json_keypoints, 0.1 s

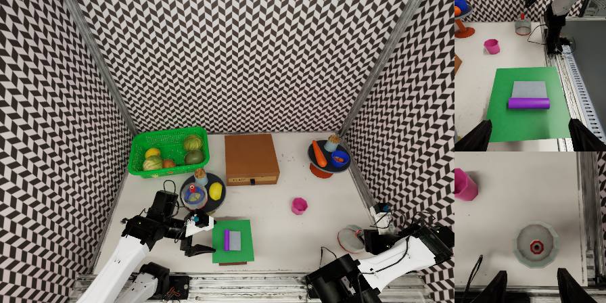R 125 -407 143, 50 2 -86, 0 -100 -2, 53. L 119 118 192, -1 -87 -49, -100 1 0, 81. Camera -111 55 892, 63 1 -77, 0 -100 -2
{"right": {"points": [65.1, -409.2, 246.3, 125.3, -370.4, 143.3, 125.5, -443.5, 141.8]}, "left": {"points": [119.3, 222.4, 250.8, 68.3, 118.1, 192.0, 168.9, 117.5, 191.8]}}

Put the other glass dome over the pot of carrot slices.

{"right": {"points": [74.0, -412.8, 230.1, 134.7, -377.7, 126.3, 134.1, -449.6, 126.6]}, "left": {"points": [119.1, 222.3, 250.9, 68.0, 118.0, 192.1, 168.8, 117.5, 191.7]}}
